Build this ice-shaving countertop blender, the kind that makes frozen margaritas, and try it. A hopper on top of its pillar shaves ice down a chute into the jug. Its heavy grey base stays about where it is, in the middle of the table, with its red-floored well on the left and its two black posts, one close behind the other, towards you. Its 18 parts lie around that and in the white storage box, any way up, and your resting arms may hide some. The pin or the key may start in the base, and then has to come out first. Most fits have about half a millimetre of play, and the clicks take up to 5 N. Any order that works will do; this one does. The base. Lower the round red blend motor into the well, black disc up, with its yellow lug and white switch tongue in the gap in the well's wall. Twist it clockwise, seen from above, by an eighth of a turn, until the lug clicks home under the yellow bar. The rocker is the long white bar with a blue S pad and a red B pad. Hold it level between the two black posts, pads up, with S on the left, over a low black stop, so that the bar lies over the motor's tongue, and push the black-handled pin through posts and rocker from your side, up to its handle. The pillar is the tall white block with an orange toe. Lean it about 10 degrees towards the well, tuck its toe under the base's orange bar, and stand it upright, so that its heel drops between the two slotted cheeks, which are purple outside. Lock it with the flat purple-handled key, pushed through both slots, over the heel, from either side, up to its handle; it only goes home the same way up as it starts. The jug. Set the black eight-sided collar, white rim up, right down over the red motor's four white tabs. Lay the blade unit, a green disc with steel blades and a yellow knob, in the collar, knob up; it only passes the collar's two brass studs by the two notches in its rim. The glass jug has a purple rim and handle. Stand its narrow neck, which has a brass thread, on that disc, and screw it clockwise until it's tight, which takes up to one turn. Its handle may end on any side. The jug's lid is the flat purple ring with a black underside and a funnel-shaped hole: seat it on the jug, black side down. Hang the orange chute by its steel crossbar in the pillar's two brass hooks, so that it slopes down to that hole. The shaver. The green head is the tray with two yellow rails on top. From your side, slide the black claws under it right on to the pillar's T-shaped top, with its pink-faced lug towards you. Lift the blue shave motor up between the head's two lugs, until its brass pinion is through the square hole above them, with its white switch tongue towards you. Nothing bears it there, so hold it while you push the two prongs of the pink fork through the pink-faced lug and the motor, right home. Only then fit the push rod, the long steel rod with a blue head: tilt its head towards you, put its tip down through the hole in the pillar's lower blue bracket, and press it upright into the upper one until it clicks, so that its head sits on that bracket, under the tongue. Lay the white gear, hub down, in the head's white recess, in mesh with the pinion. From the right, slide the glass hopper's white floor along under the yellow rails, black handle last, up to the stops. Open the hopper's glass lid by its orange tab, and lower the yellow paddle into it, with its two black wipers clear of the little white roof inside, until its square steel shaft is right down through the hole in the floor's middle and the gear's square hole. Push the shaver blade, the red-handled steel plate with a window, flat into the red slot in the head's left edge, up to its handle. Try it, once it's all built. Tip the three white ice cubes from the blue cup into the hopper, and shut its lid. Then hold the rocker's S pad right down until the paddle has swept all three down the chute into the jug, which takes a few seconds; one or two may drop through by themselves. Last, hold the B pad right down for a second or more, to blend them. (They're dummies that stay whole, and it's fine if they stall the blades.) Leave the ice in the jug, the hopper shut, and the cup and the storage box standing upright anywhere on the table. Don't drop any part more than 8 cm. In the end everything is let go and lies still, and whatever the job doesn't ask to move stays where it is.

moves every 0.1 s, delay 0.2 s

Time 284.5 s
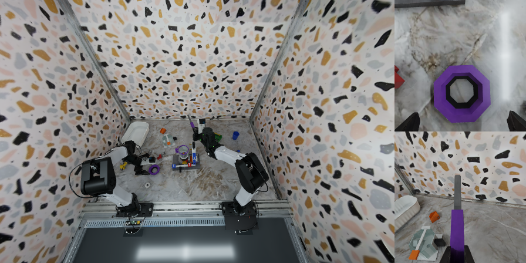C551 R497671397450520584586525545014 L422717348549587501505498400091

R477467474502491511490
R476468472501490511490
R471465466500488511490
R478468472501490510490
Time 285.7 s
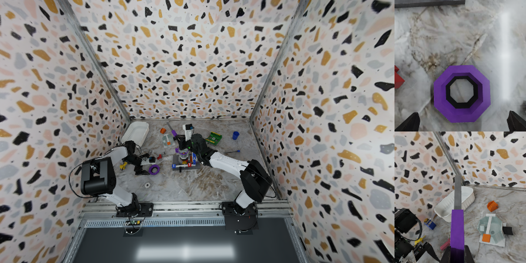C551 R472661372427517566565544561014 L422717348549587501505498400091

R501510473488504500490
R504517471486506498490
R504522465484506497490
R505517472488505498490
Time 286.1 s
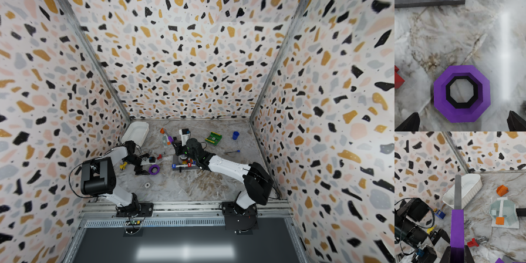C551 R468664362426525562565551557014 L422717348549587501505498400091

R511520475488506496490
R514523473488508495490
R516526467487509493490
R513519472490507495490
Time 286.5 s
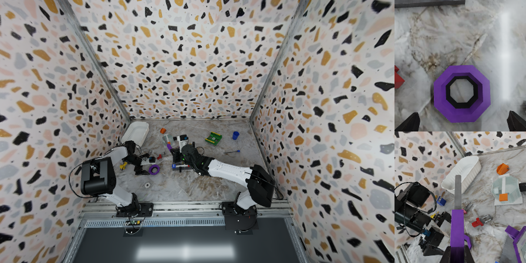C551 R466670352428536560568555549014 L422717348549587501505498400091

R517520474491508494490
R522522474491509493490
R525525467490510492490
R521519475493508494490
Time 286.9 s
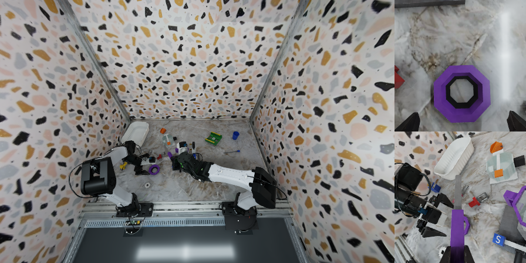C551 R467676342433547558573555541014 L422717348549587501505498400091

R525519477494509493490
R530520476495511491490
R534522471495511489490
R528516478497509492490
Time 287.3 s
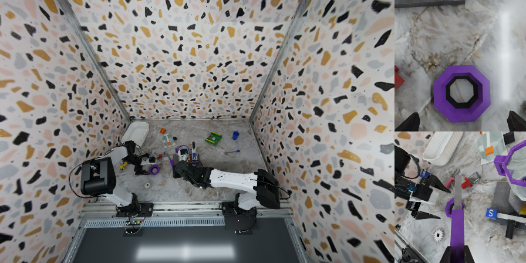C551 R471681333439556556579552533014 L422717348549587501505498400091

R533520483499511490490
R537524484500513489490
R542528479501513486490
R535520487502511490490
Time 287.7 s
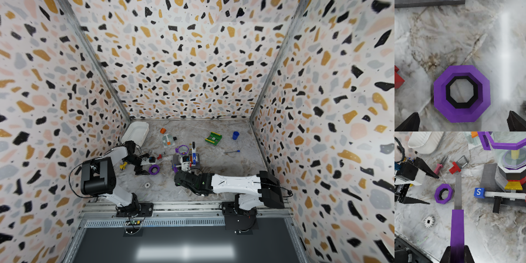C551 R476686323447563557584546528014 L422717348549587501505498400091

R536524495504513489490
R536529500506514487490
R537534499507514485490
R539540499510514483490
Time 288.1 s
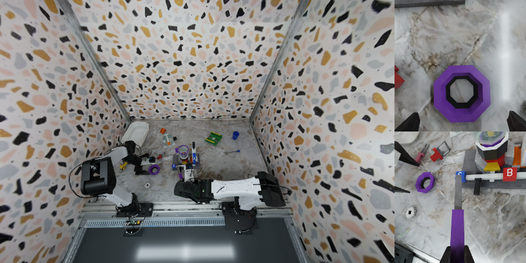C551 R482693317457568559590537522014 L422717348549587501505498400091

R542541501513514482490
R539532504513513485490
R542528506517512485490
R545525507521511485490
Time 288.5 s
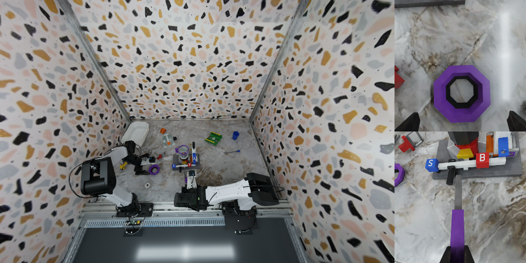C551 R489705314474570566596522515014 L422717348549587501505498400091

R538517507518508487490
R539515508521507487490
R537510509523505489490
R534508508521503490490
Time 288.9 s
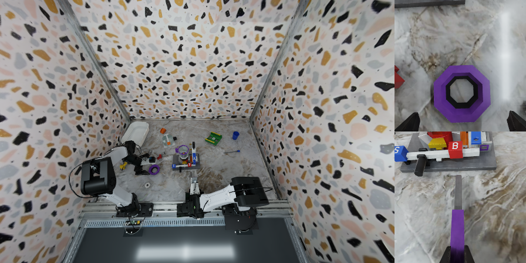C551 R497714313487565575599509510014 L422717348549587501505498400091

R528510511516502492490
R519506514512502496490
R514508514510501497490
R512506512508501497490
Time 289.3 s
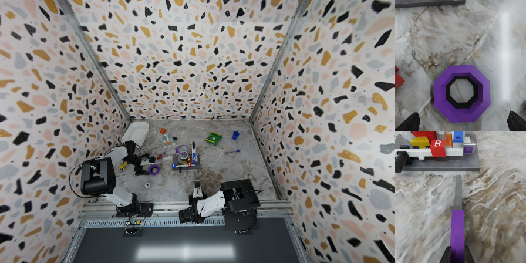C551 R503720313493556583600501508014 L422717348549587501505498400091

R512501515507501496490
R511497516507500496490
R513495517508500495490
R513494517508499494490
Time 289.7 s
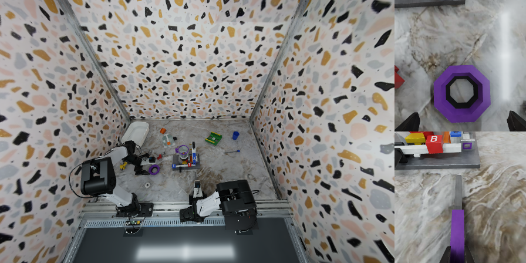C551 R502723315493555583600503507014 L422717348549587501505498400091

R512493516507499495490
R512493516507499495490
R512493513506499495490
R512492509506500495490
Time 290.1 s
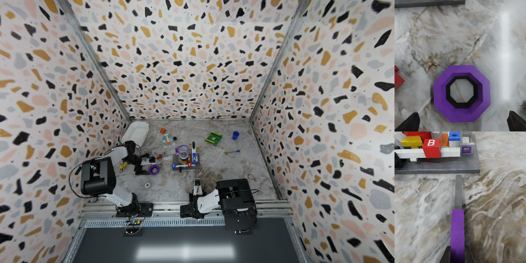C551 R503724318493554584600502507014 L422717348549587501505498400091

R512492507505500496490
R512492506505500496490
R512492506505500496490
R513493506505500496490
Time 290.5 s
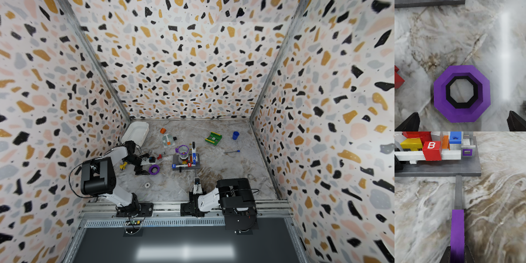C551 R502724320493553584600501508014 L422717348549587501505498400091

R514493505505501496490
R514493505505501496490
R514493505505501496490
R514493505505501496490
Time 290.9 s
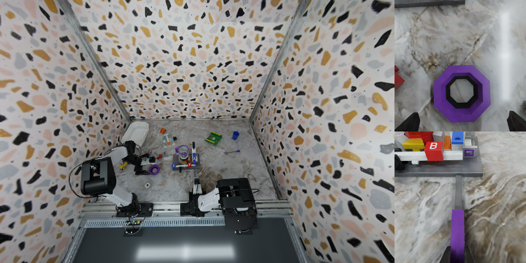C551 R502724320492553584600501508014 L422717348549587501505498400091

R514493505505501496490
R514493505505501496490
R514493505505501496490
R514493505505501496490
R513493505505501496490
R510494504504501497490
R506496503503501498490
R505498503
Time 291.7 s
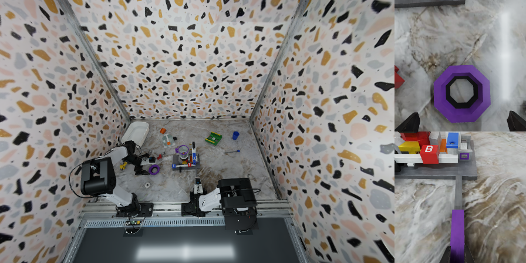C551 R504723320494552585600499508014 L422717348549587501505498400091

R504498502
R503499502
R503499502
R503499502
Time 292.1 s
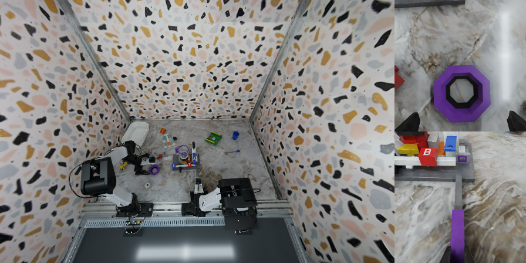C551 R505722321494551586600497508014 L422717348549587501505498400091

R503499502
R503499502
R503499502
R502499501
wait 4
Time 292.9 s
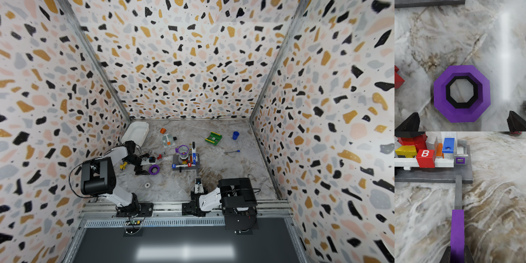C551 R505722321495550587600497507014 L422717348549587501505498400091

R501499506
R502499511499500501490
R501499510
R497499509
R493500507
R494501508
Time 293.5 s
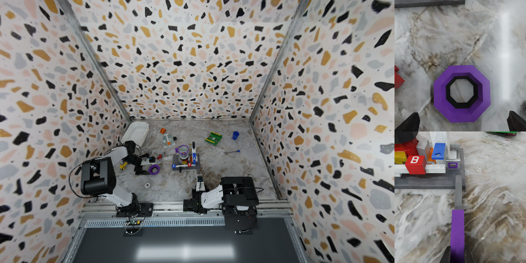C551 R507722324497550587600497505014 L422717348549587501505498400091

R494502507
R493502507498498501490
R493502507498498501490
R493502505498498501490
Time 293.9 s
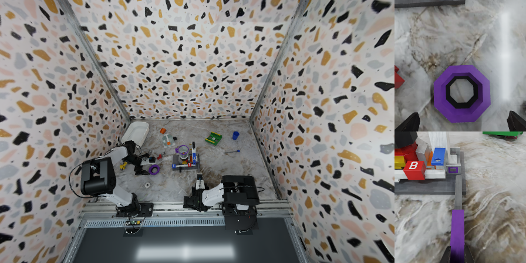C551 R507721327497549587600497505014 L422717348549587501505498400091

R493502501498497502490
R493502499497497502490
R494502498497498502490
R494502498497498502490
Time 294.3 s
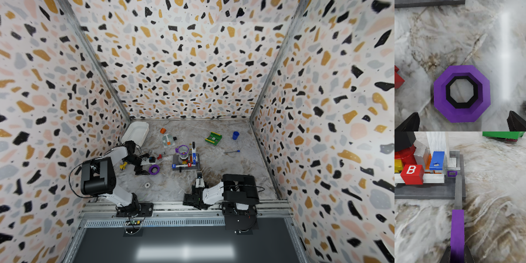C551 R508721329497549587600496505014 L422717348549587501505498400091

R494503498497498501490
R494503498497498501490
R494503498497498502490
R494503498497498502490
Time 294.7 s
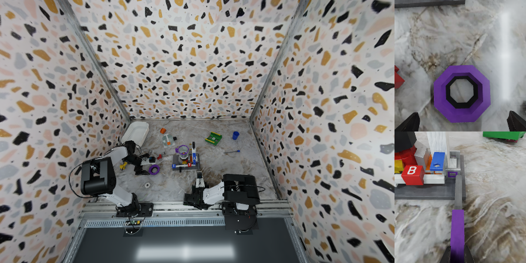C551 R508721329497549587600496506014 L422717348549587501505498400091

R494503498497498502490
R494503498497498502490
R495504498497498501490
R495504498497499501490
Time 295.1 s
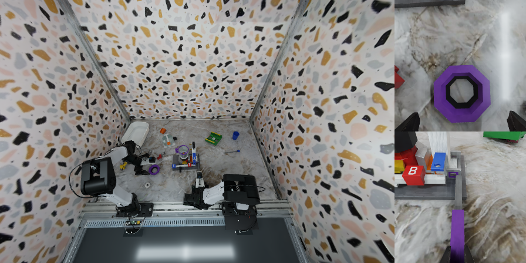C551 R507721329497549587600496506014 L422717348549587501505498400091

R495504498497499501490
R495504498497499502490
R494503498497499502490
R495504498497499502490
R495504498497499502490
R495504498497499502490
R495504498497499501490
R495504498497499501490
R495504498497498501490
R494503498497498502490
R495504498497499502490
R495504498497499502490
R495504498497499502490
R494504501499499502490
R492504503500498503490
R492504503500498503490
R493505502
R494504501
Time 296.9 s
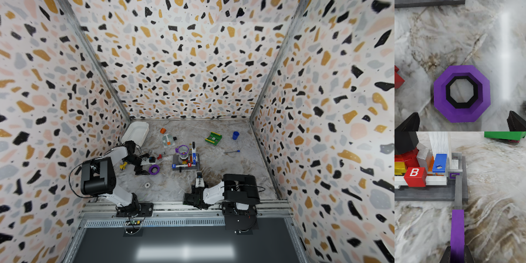C551 R507721330496548587600498506014 L422717348549587501505498400091

R495504500
R496505500
R497505500
R497505500
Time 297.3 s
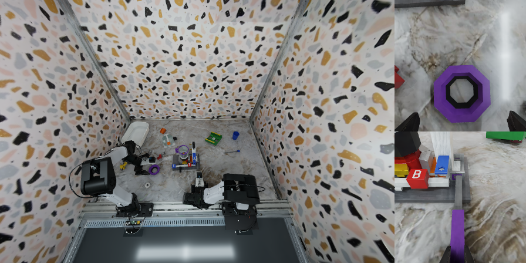C551 R506721330495548588600499507014 L422717348549587501505498400091

R497505500
R497505499
R497505499
R497505499
R497505499
R497505499
R497504499
R497503500
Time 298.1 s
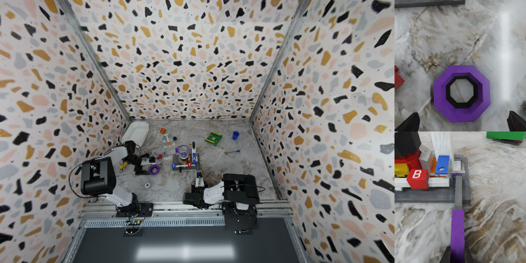C551 R506721330495548588600499507014 L422717348549587501505498400091

R498502499
R498502499
R499502499
R499502499
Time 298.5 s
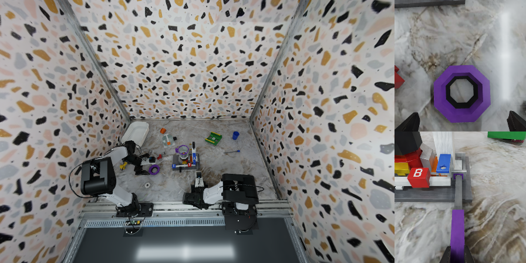C551 R505722330494548588600499507014 L422717348549587501505498400091

R499502499
R499502499
R499502499
R499502499
R499502499
R499502499
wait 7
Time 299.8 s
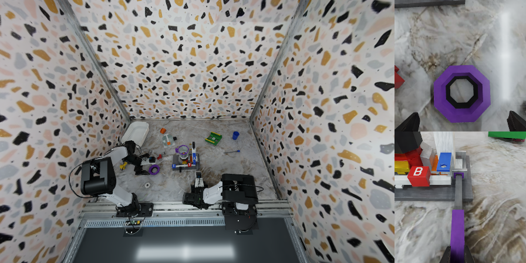C551 R505722330494548587600499507014 L422717348549587501505498400091

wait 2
R500499500497500500490
R500499500495500500490
R500498500496500500490
R499496501
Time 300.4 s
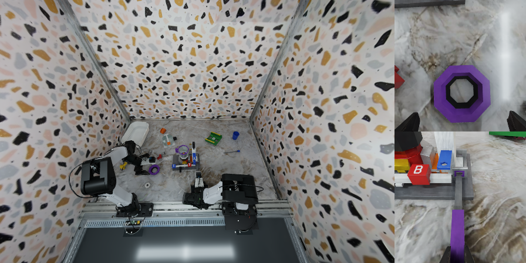C551 R505723330494550587600499508014 L422717348549587501505498400091

R498496500
R498496500
R498496500
R498496500
R497496500
R497496500
R498496500
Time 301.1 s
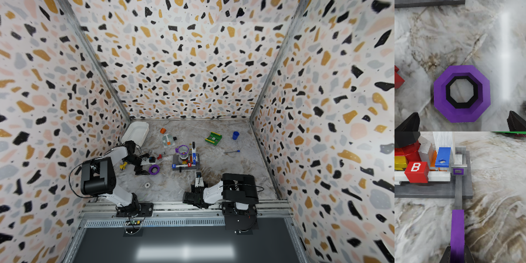C551 R506723330494551586600498508014 L422717348549587501505498400091

R497496500
R497496500
R497496500
R497496500
R497497500
R497497500
R497496500
R497496500
R497497500
R497497500
R497496500
R497496500
R497496500
R497496500
R497496500
R497497501
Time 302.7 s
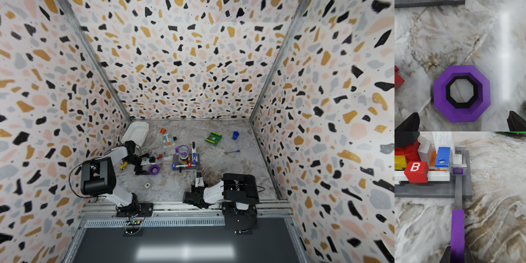C551 R506723330494551586600498508014 L422717348549587501505498400091

R497498501
R498498501
R498498501
R498498501
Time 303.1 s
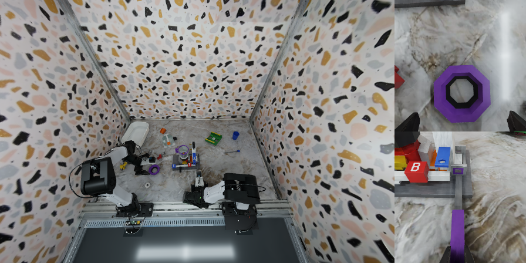C551 R506722330494552585600498508014 L422717348549587501505498400091

R498498501
R499498501502500501490
R499498501503500501490
R499498501503501501490
R499498501503501501490
R499498501503501500490
R500498501503501500490
R500498502503501500490
R500498502503501500490
R500498502503501500490
R500498501503501500490
R500498501503501500490
R500498502503501501490
R499498502503501501490
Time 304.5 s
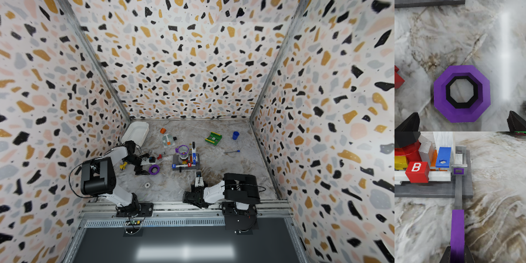C551 R506722330494553585600498508014 L422717348549587501505498400091

R499498502503501501490
R499498501503501501490
R499498501503501501490
R499498502503501501490
R499498502503501501490
R499498502503501501490
R499498501503501501490
R499498501503501501490
R499498502503501501490
R499498502503501501490
R499498502503501501490
R500498502503501500490
R500498502503501500490
R500498502503501500490
R499498501503501501490
R498499501504501501490
R499499501503500501490
R499499501503500501490
R499498501
hold
